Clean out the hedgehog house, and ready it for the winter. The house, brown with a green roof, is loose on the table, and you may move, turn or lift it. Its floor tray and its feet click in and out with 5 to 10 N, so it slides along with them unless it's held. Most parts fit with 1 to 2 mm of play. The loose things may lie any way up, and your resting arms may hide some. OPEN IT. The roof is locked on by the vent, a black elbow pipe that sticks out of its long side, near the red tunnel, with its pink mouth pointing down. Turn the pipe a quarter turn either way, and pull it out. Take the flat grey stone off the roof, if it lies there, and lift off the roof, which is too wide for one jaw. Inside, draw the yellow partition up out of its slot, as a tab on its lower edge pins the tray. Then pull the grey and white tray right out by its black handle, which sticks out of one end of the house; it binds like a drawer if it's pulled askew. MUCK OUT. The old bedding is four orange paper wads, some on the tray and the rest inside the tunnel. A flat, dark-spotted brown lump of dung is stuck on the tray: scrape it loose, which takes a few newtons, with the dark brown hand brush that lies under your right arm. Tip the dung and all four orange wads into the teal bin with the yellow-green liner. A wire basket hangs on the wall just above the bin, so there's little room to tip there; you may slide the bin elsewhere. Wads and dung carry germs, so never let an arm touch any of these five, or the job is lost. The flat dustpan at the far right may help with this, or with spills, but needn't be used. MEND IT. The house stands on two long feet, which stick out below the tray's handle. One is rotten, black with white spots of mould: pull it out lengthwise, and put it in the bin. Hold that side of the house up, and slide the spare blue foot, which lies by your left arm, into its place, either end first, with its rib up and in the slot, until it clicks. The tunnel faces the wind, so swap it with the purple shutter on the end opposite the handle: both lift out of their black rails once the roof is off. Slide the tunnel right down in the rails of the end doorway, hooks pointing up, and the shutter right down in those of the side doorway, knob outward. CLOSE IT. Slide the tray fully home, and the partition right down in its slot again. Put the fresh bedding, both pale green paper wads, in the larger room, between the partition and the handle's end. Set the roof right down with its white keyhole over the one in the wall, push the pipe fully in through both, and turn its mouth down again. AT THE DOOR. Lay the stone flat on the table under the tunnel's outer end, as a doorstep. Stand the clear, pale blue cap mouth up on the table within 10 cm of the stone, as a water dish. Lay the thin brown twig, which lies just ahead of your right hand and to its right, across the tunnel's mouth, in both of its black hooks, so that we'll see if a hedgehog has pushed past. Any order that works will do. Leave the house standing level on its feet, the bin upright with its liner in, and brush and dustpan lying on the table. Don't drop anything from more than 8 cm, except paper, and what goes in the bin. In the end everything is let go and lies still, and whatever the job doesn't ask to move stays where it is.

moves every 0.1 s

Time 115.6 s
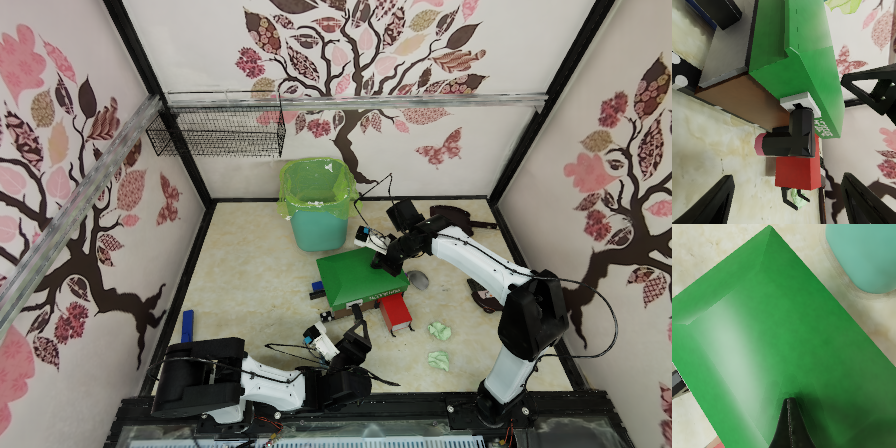C549 R524684366449585513535506593000 L511699327534531589545412514079

R493491508506499501500
R498497509505501500500
R500503508504502499500
R500503508504502499500
R501508507503502498500
R502512506502502497500
R503515505502502497500
R503516505502502497500
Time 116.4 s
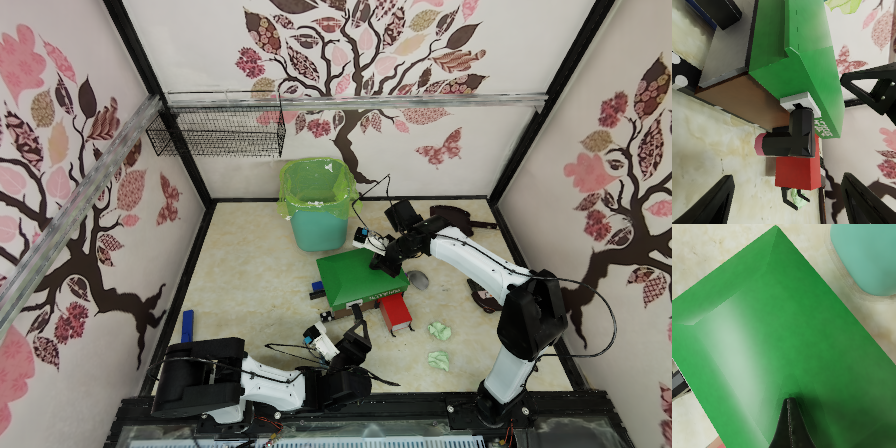C549 R524685366449585513534506594000 L511699327534531589545412514079

R504519505501502496500
R505522504500502495500
R505524503499502494500
R506527503498503494500
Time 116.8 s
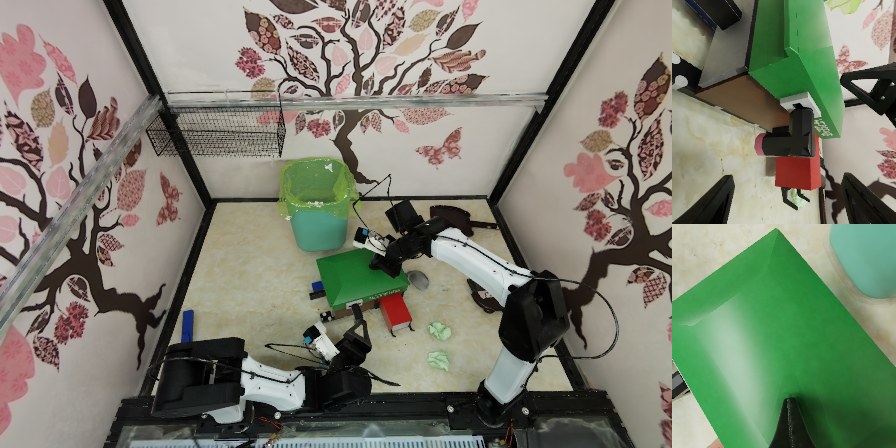C549 R524685366448584514534505594000 L511699327534531589545412514079

R506527502498503494500
R506527502498503493500
R506527502497503493500
R506527502497503493500
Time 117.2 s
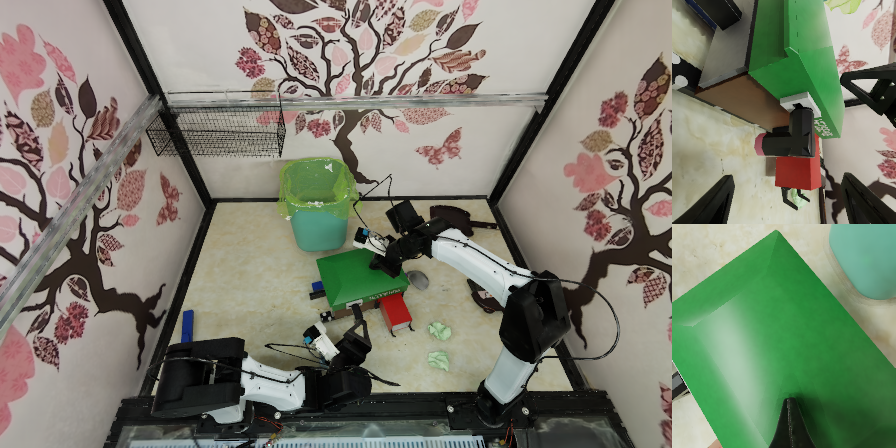C549 R524685366447584515534505594000 L511699327534531589545412513079

R506527502497503493500
R506527502497503493500
R506527502497503493500
R506527502497503493500
R506527502497503493500
R506527502497503493500 L502503507
R506527502497503493500 L504505514
R506527502497503493500 L505505513
R506527502497503493500 L509508511500502501500
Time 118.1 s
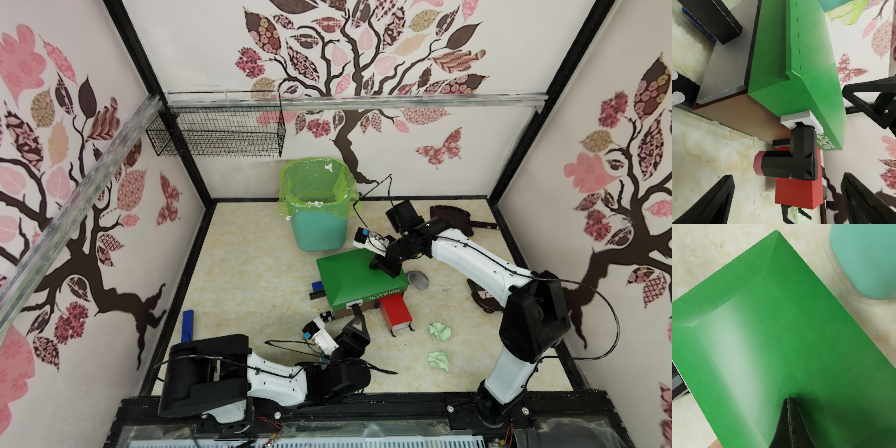C549 R524685366447584515534505594000 L510699331530530591545412514079

R506527502497503493500 L512507508500503500500
R506527502497503493500 L513507509499503500500
R506527502497503493500 L513505508499504499500
R506527502497503493500 L514502506499504498500
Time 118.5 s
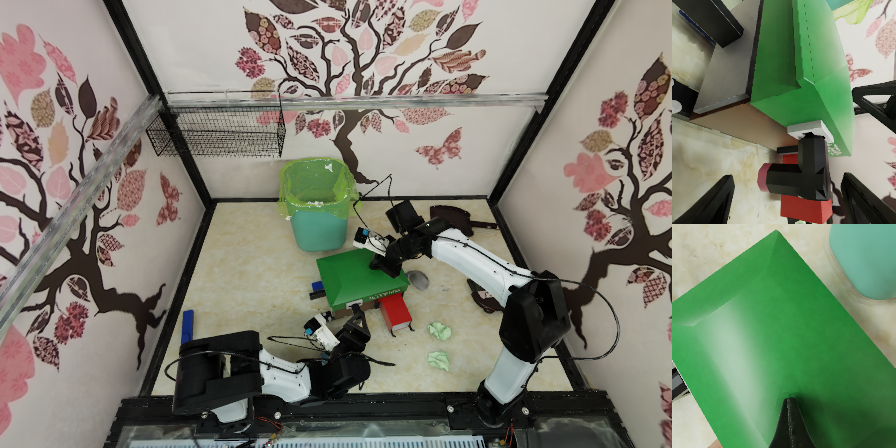C549 R524685366447584515534505594000 L510701334529530591547413514079

R506527502497503493500 L515501506499504497500
R506527502497503493500 L515502506499504497500
R506527502497503493500 L515502507499503497500
R506527502497503493500 L515501506499504498500
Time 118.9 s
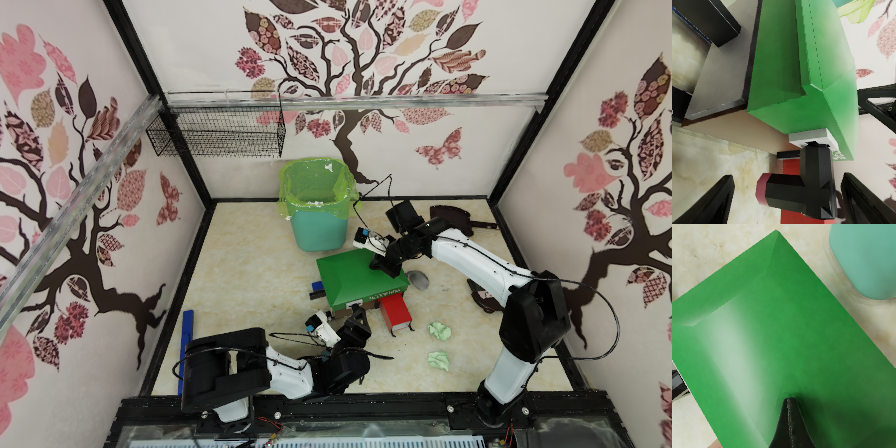C549 R524685366447584515534505594000 L511702336529530591546412514079

R506527502497503493500 L515500503499504498500
R506527502497503493500 L513499501499504498500
R506527502497503493500 L512500500499503498500
R506527502497503493500 L512501500499503498500
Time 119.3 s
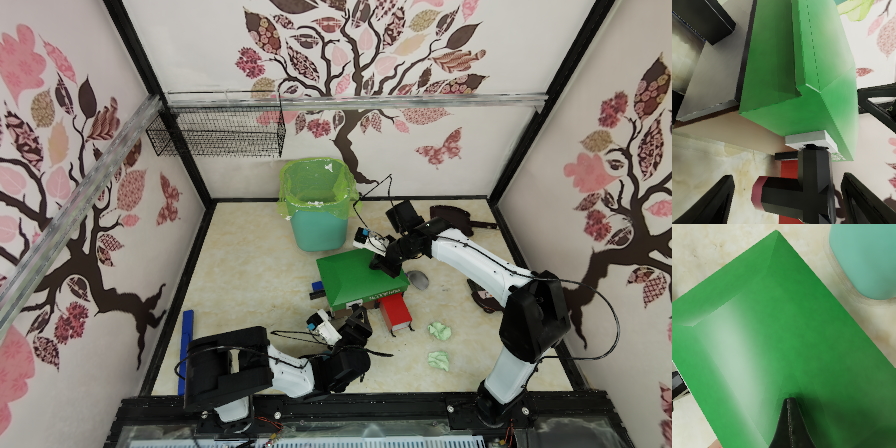C549 R524685366447584515534505594000 L512702337530530591546412514079

R506527502497503493500 L511501499499503498500
R506527502497503493500 L509500499499503498500
R506527502497503493500 L506499499
R506527502497503493500 L504499500
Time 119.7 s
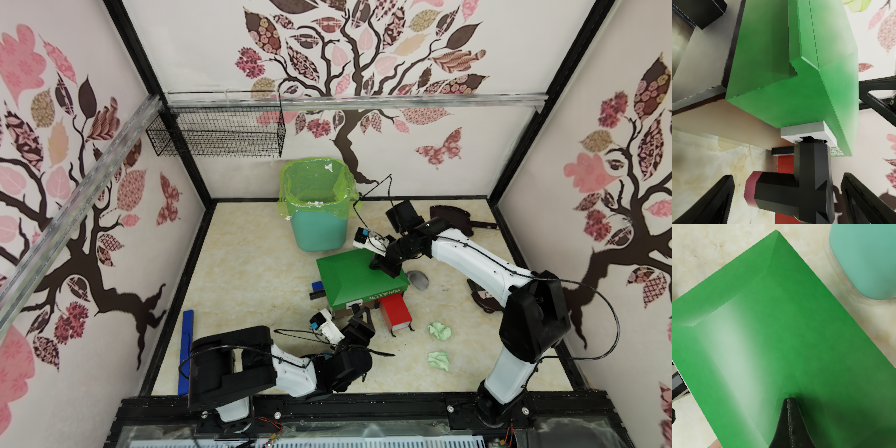C549 R524685366447584515534505594000 L514702337533530590545412513079

R506527502497503493500
R506527502497503493500
R506527502497503493500
R506527502497503493500
R506527502497503493500
R506527502497503493500
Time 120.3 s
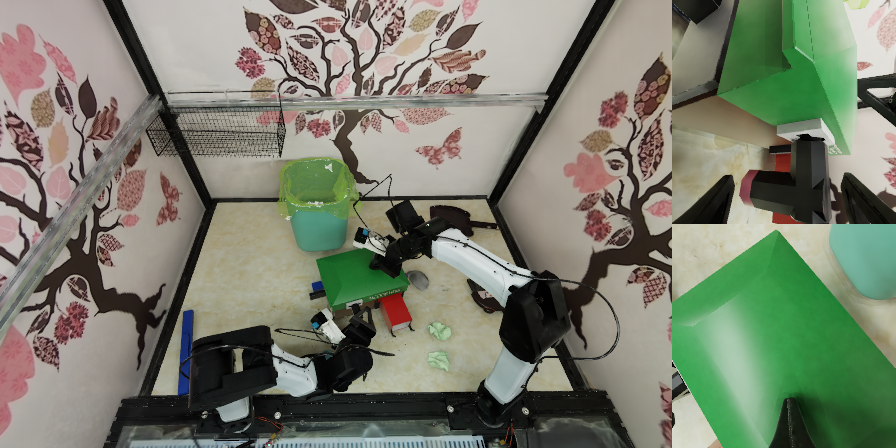C549 R524685366447584515534505594000 L515702337533530589545412513079

R506527502497503493500 L499501500500499500460
R506527502497503493500 L499501500500499500460
R506527502497503493500 L499500500500499500460
R506527502497503493500 L499500500500499500460
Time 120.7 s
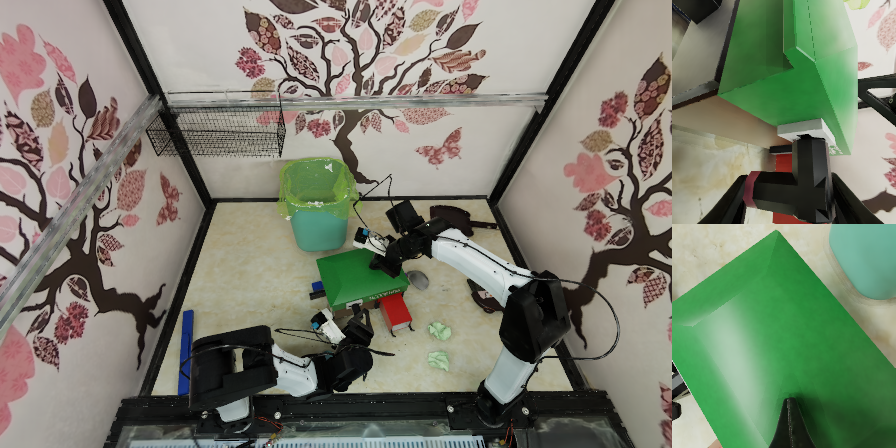C549 R524685366447584515534505594000 L515702337533530589545412513057

R506527502497503493500 L499500500500499500460
R506527502497503493500 L499500500500499500460
R506527502497503493500 L498501500499499504490
R506527502497503493500 L497501499498499508490
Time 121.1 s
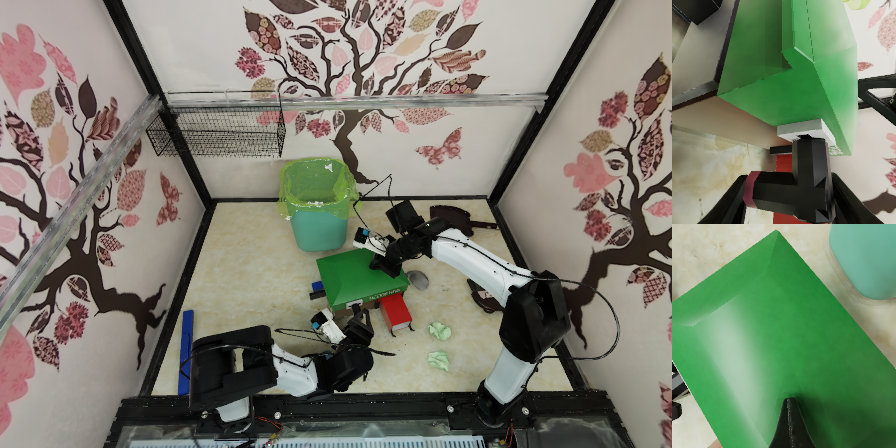C549 R524684366447584515534505594000 L515702337532531590546412513057

R506527502497503493500 L496501499496500514490
R506527502497503493500 L495501498494500519490
R506527502497503493500 L494501498492500523490
R506527502497503493500 L494501498491501524490
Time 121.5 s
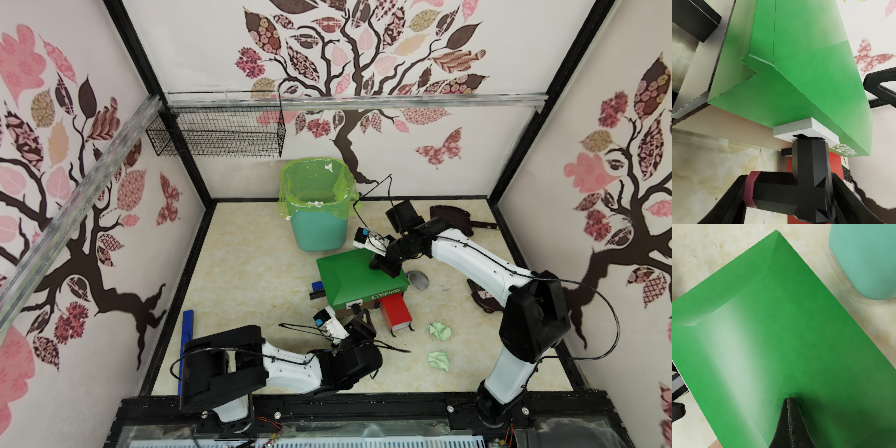C549 R524684366447584515534505594000 L514702337526538589558420517057

R506527502497503493500 L493501497491501524490
R506527501497503493500 L494500497491501523490
R506527501497503493500 L495500498493502519490
R506527501497503493500 L495500498494501514490
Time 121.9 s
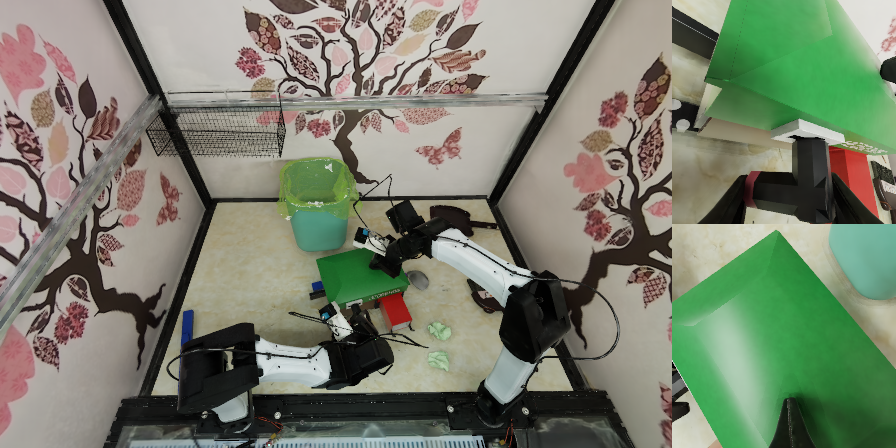C549 R524685366447584515534505594000 L513702336515550585575439523057

R506527501497503493500 L497500498496501508520
R506527501497503493500 L498500499498501506520
R506527502497503493500 L498500499499501503518
R506527501497503493500 L497502499499501503500
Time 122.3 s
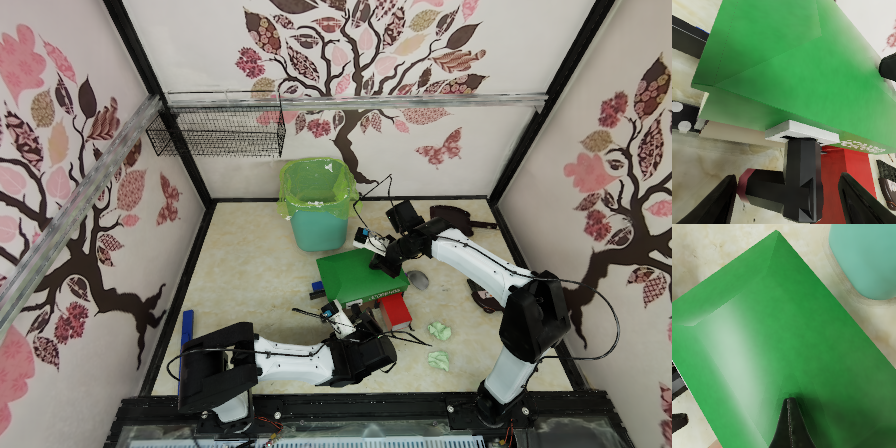C549 R524685366447584515534505594000 L513701336514552584577441524075

R506527501497503493500 L496503498499501504500
R506527502497503493500 L496502499499501503500
R506527501497503493500 L497502499500501498500
R506527501497503493500 L498500499502501493500
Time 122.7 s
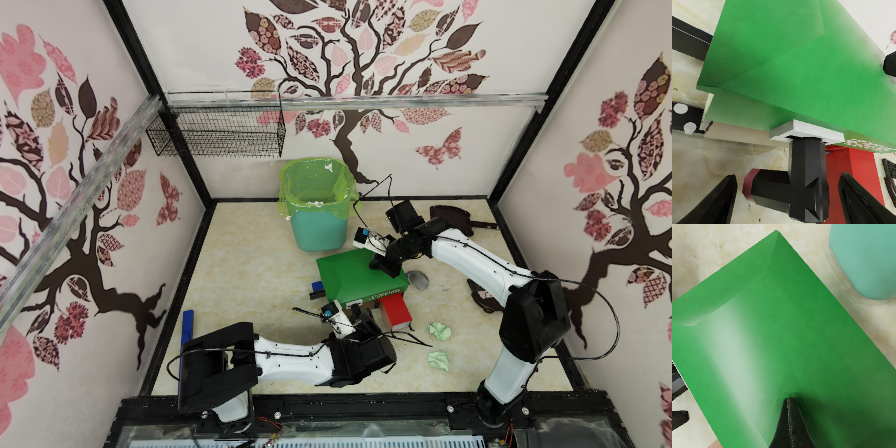C549 R524685366447584515534505594000 L512702336513553584579443523075

R506527502497503493500 L498499499504500486500
R506527501497503493500 L500496500506500480500
R506527502497503493500 L503491501508500474500
R506527501497503493500 L504490501509500472500
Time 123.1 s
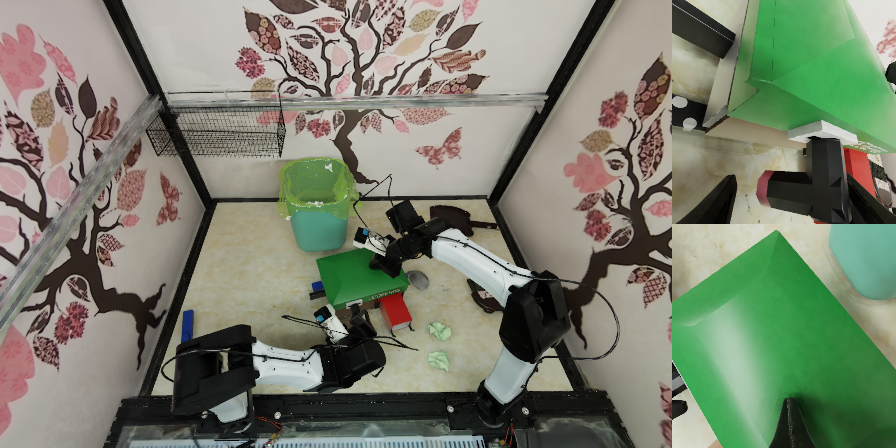C549 R523684366447584515534505594000 L511704336521546586570431520075

R506527501497503493500 L503490500509500472500
R506527501497503493500 L502489500508500473500
R507527501497503492500 L502490500507500477500
R507527501497503492500 L502490500506499481500
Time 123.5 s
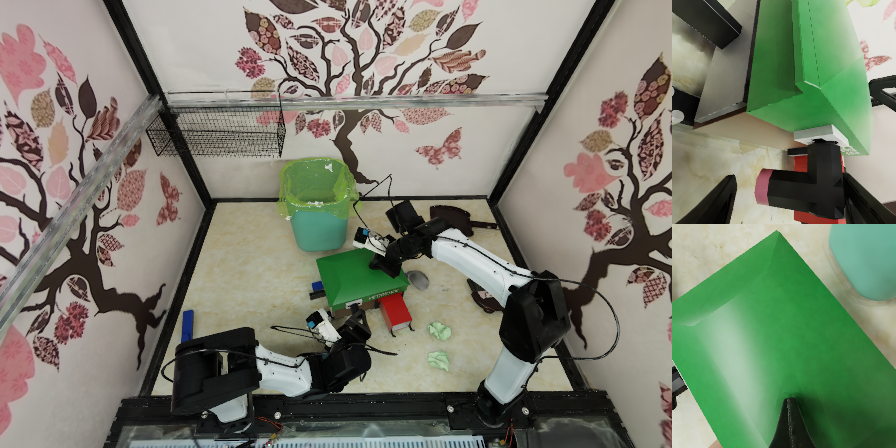C549 R523684366447584515534505594000 L510703336530536588554417516076

R507527501497503492500 L504491501504499486500
R507527501497503492500 L504491501503499490500
R507527501497503492500 L502492501503499492500
R507527501497503493500 L501495500502499494500
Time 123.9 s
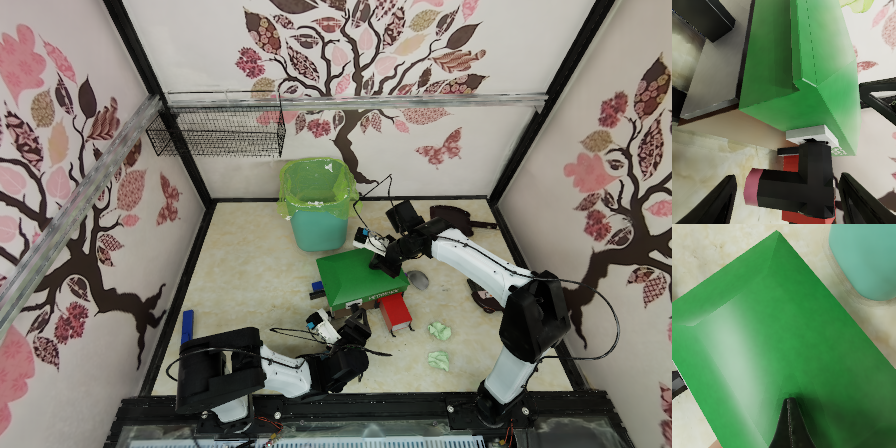C549 R523684366447584515534505594000 L512702336532532589548413514076

R507527501497503492500 L499496499502499496500
R507527501497503492500 L499497500501499497500
R507527501497503492500 L499498500
R507527501497503492500
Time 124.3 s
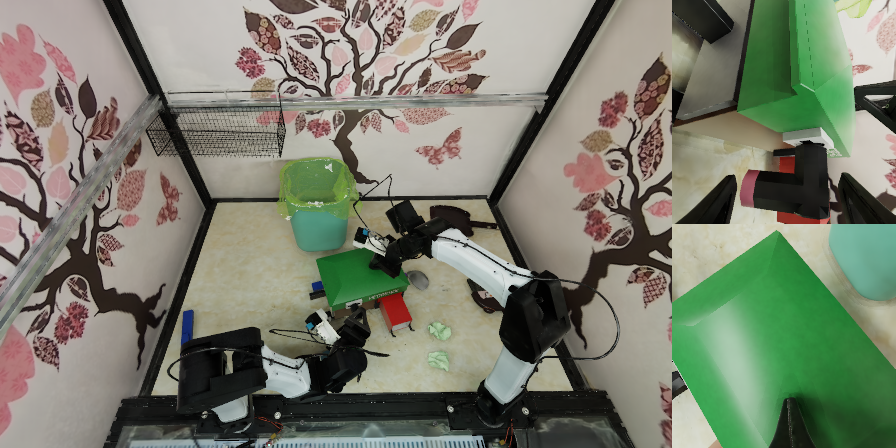C549 R523684366447583515534505594000 L512701336533530590545412513076

R507527501497503492500
R507527501497503492500
R507527501497503492500
R507527501497503492500
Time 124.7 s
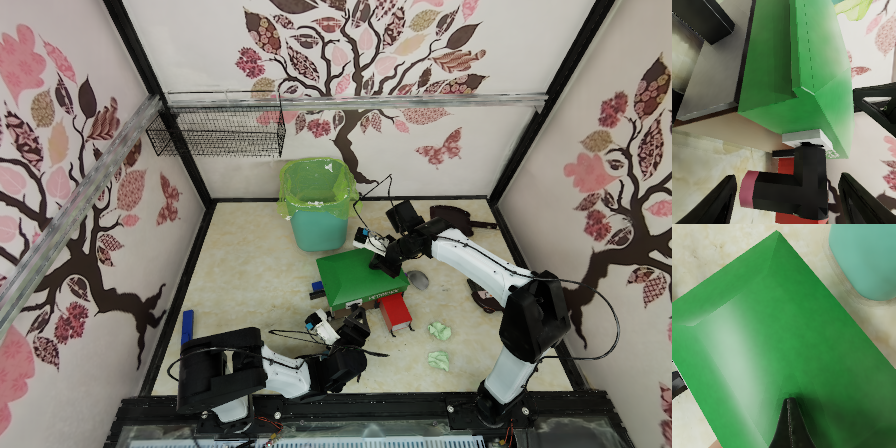C549 R523684366447583515534505594000 L511701336532530590544411513076

R507527501497503492500 L499501500500500500460
R507527501497503492500 L500501500500500500460
R507527501497503492500 L500500500500500501460
R507527501497503492500 L500500500500500501460
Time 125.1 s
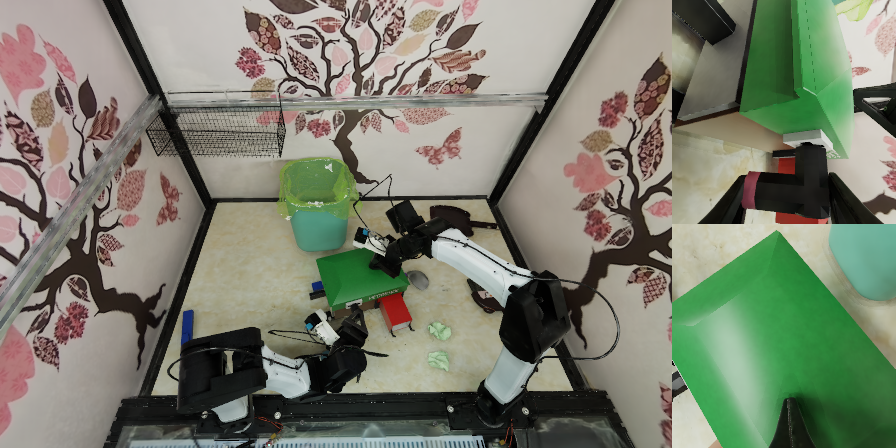C549 R523684366447583515534505594000 L511701336532530590544411513057

R507527501497503492500 L500500500500500501460
R507527501497503492500 L500500500500500501460
R507527501497503492500 L499500500499500505490
R507527501497503493500 L499500499497500509490
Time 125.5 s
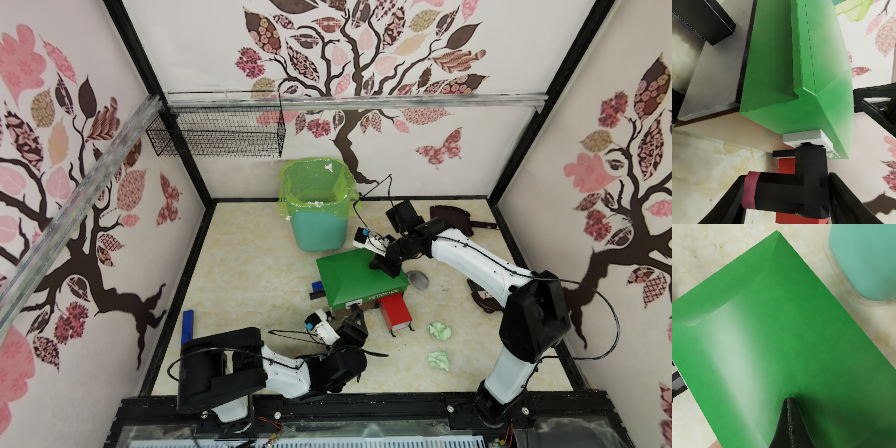C549 R523684366447583515534505594000 L511701336532530590545412514057

R507527501497503492500 L498499499495500516490
R507527501497503492500 L497499499493500521490
R507527501497503492500 L496499498492500525490
R507527501497503492500 L496498498491501526490
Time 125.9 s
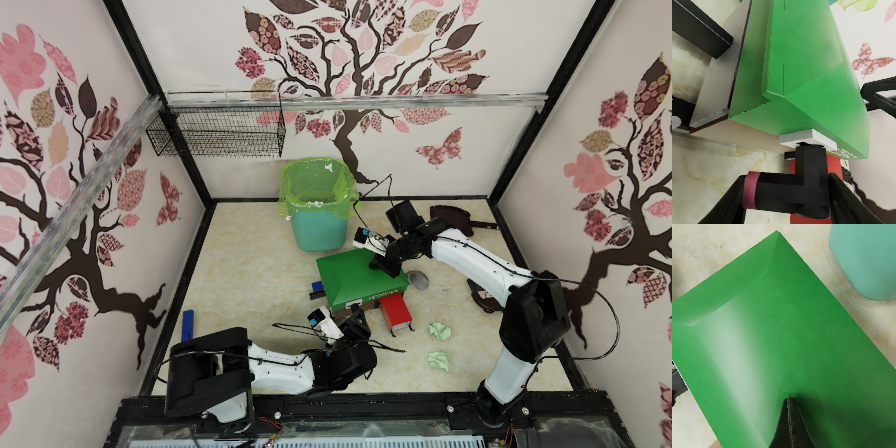C549 R523684366447583515534505594000 L511701336525539589558421518057

R507527501497503492500 L496498498491501527490
R507527501497503492500 L496497497490502527490
R507527501497503492500 L497497497489502527490
R507527501497503492500 L498497497489502527490
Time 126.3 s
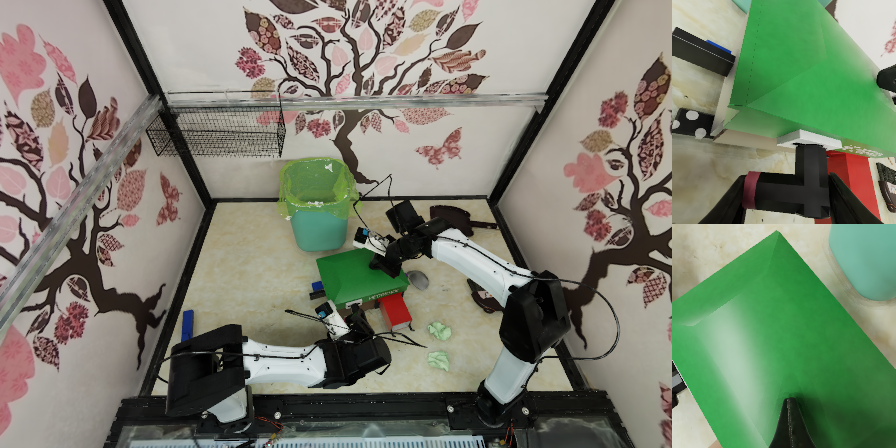C549 R523684366447583515534505594000 L509700336511552585579444524057

R507527501497503492500 L498497498490502527490
R507527501497503492500 L498496497490502526490
R507527501497503492500 L499496497490501525490
R507527501497503492500 L499495497489501526490
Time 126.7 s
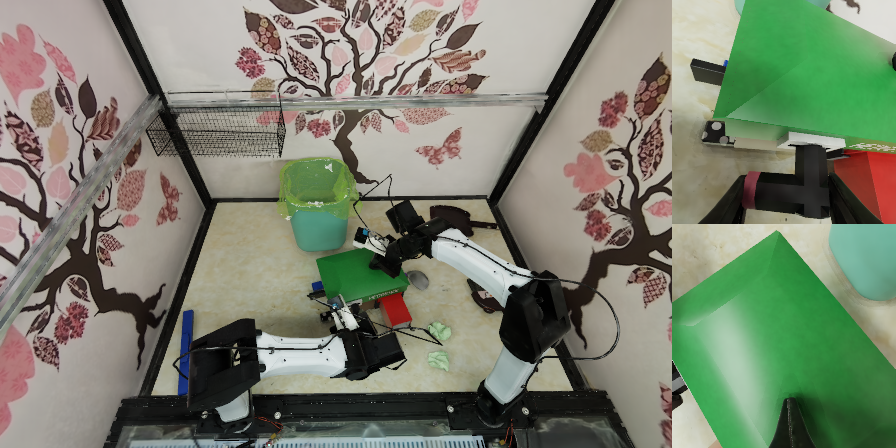C549 R523684366447583515534505594000 L509699336495559580591470528057

R507527501497503492500 L499495497489501525490
R507527501497503492500 L500495497490501523490
R507527501497503492500 L500496497491501517490
R507527501497503492500 L500497498493501513490
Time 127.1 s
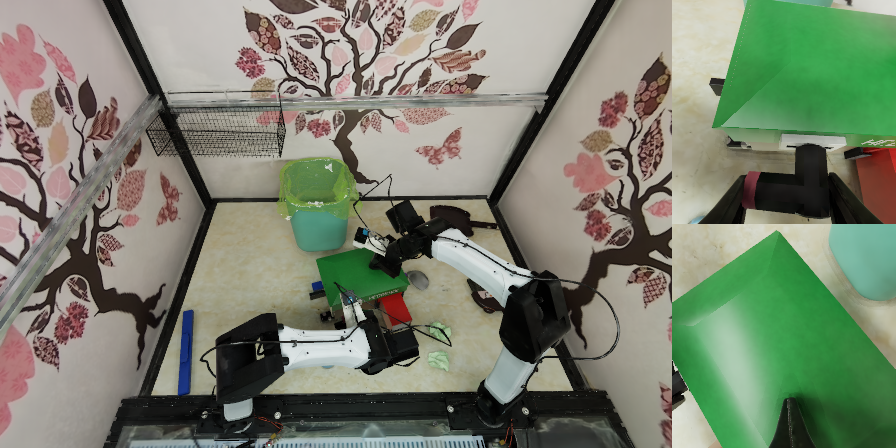C549 R523684366447583515534505594000 L508697336481562576595493530057

R507527501497503492500 L501498498494501507490
R507527501497503492500 L501498498496501505490
R507527501497503492500 L501499498496501503490
R507527501497503492500 L502499498497501502490
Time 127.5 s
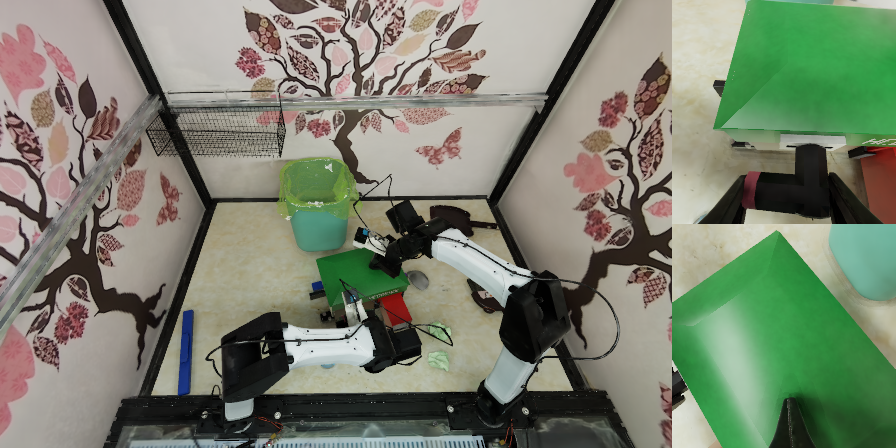C549 R523684366447583515534505594000 L508697335478563575595497530057

R507527501497503492500 L502499499497501501490
R507527501497503492500 L502499499497501501490
R507527501497503492500 L502499499
R507527501497503492500 L502500499
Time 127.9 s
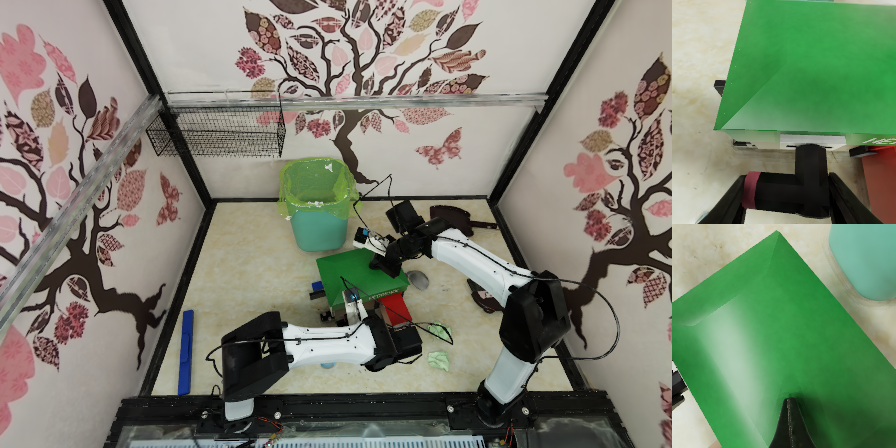C549 R523684366447583515534505594000 L508697335478564573595499530057

R507527501497503492500
R507527501497503492500
R507527501497503492500
R507527501497503492500 L501501500501500498490
R507527501497503492500 L501501500502500496490
R507527501497503492500 L501501500502500493490
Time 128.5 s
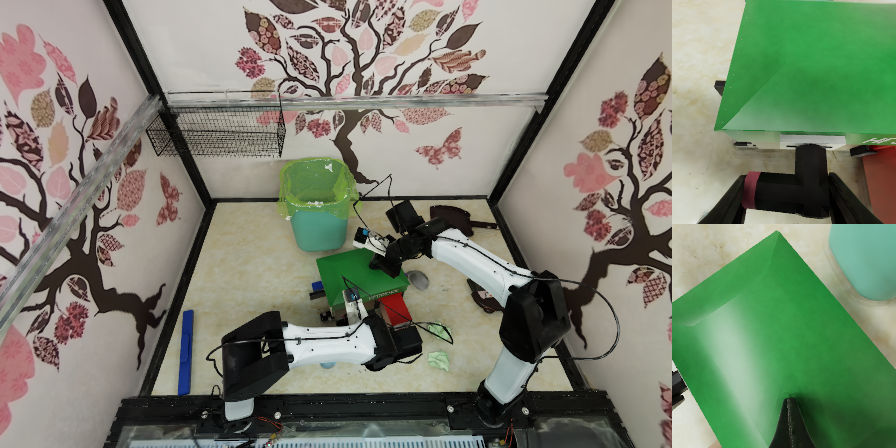C549 R523684366447583515534505594000 L508697335478564573595499530057

R507527501497503492500 L501502500503500491490
R507527501497503492500 L501502500503500490490
R507527501497503492500 L501502500503500491490
R507527501497503492500 L501501500502500493490
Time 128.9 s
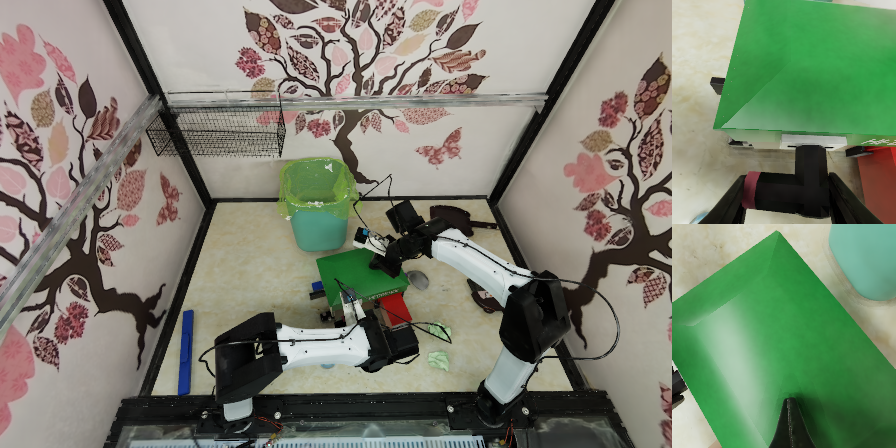C549 R523684366447583515534505594000 L508697335481564575595493530057

R507527501497503492500 L501501500502500495490
R507527501497503492500 L502501497501500496490
R507527501497503492500 L503501494501500496490
R507527501497503492500 L504501491501500496490
R507527501497503492500 L504501491501500496490
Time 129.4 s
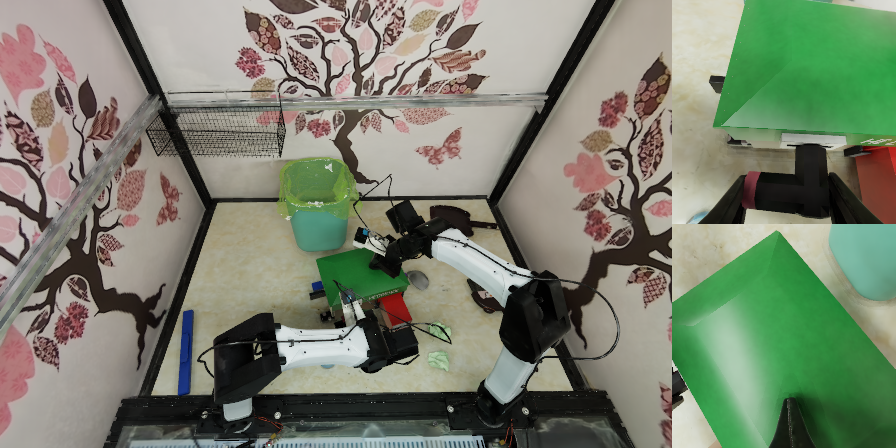C549 R523684366447583515534505594000 L508697335482564575595491530057

R507527501497503492500 L504501489501501497490
R507527501497503492500 L504501487
R507527501497503492500 L505501485
R507527501497503492500 L505501485
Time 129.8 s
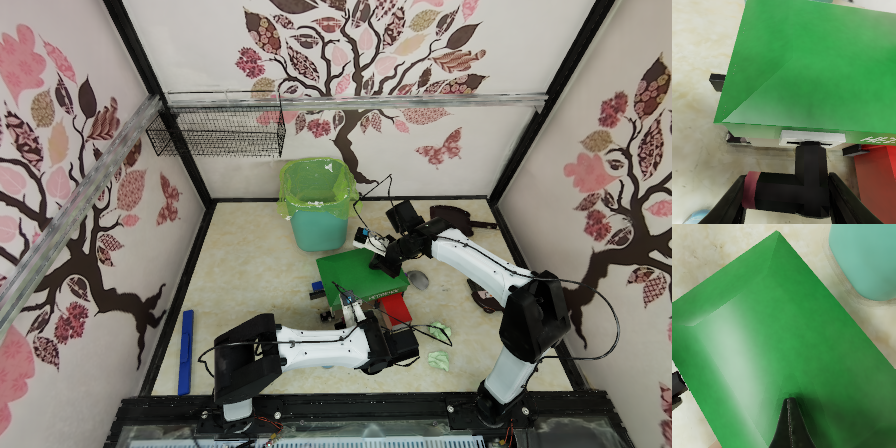C549 R523684366447583515533505594000 L508697335482563575595490531057

R507527501497503492500 L500500500500500500490
R507527501497503492500 L500500500
R507527501497503492500
R507527501497503492500
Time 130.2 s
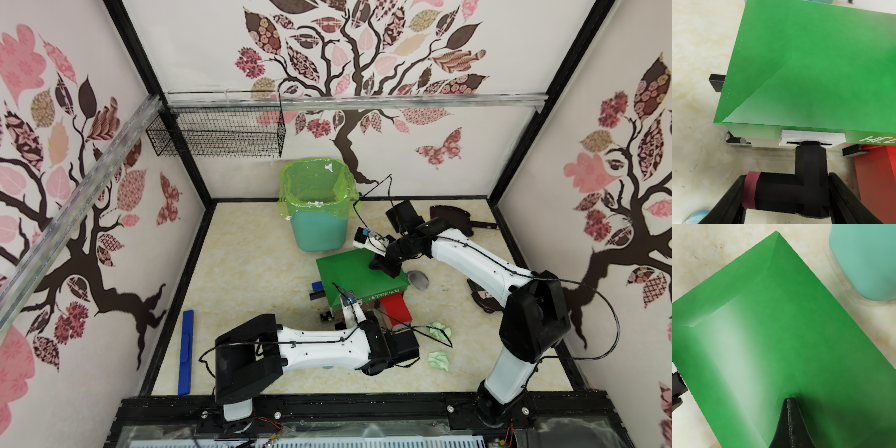C549 R523684366447583515533505594000 L509697335482563576595490530057

R507527501497503492500 L499500499499500503490
R507527501497503492500 L499499499498500506490
R507527501497503492500 L499498499497500508490
R507527501497503492500 L499498499497500510490
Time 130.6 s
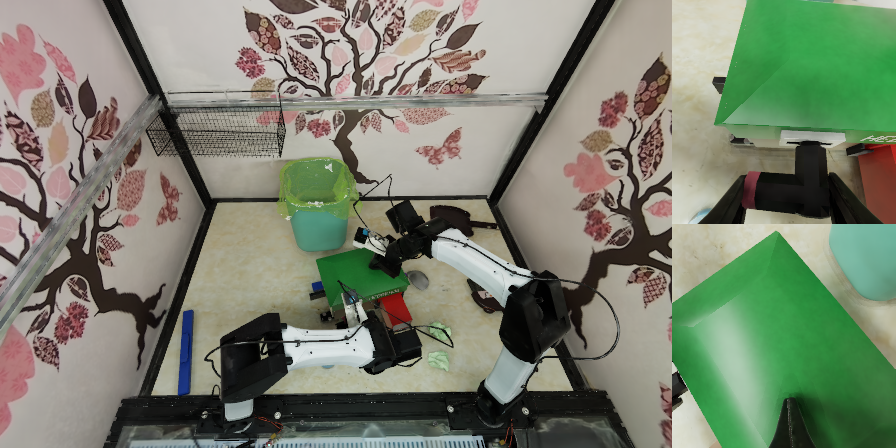C549 R523684366447583515533505594000 L508697335478563574595496531057

R507527501497503492500 L499498500497500510490
R507527501497503492500 L499498500497500510490
R507527501497503492500 L499498500497500510490
R507527501497503492500 L499498501497500510490
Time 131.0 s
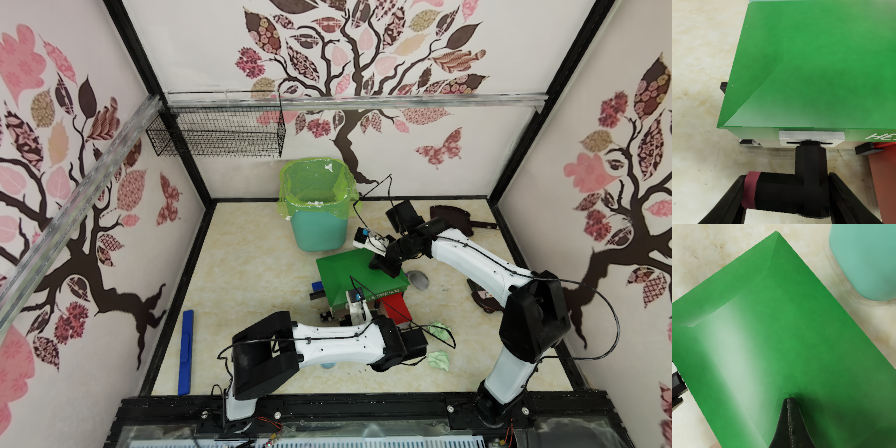C549 R523684366447583515533505594000 L508696334471563572595508531057

R507527501497503492500 L499498501498500509490
R507527501497503492500 L499498501498500508490
R507527501497503492500 L499499501499501505490
R507527501497503492500 L499499501500501503490
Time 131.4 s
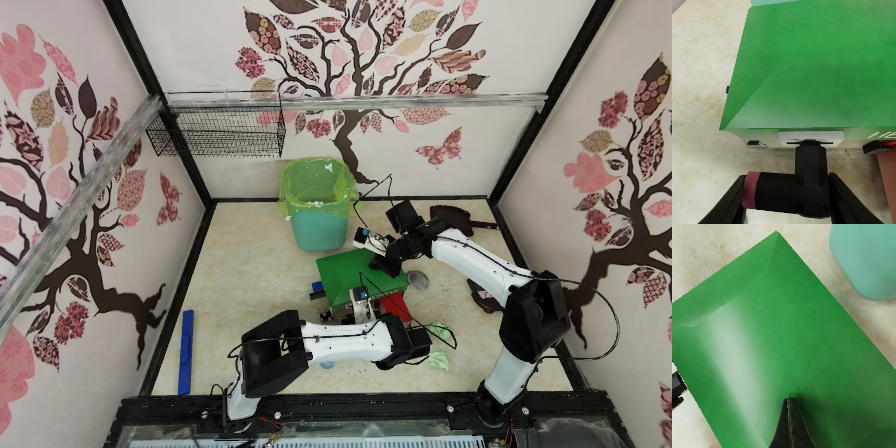C549 R523684366447583515533505594000 L508696334467563570594515530057

R507527501497503492500 L501500498
R507527501497503492500 L502500495
R507527501497503492500 L503500493
R507527501497503492500 L504500490
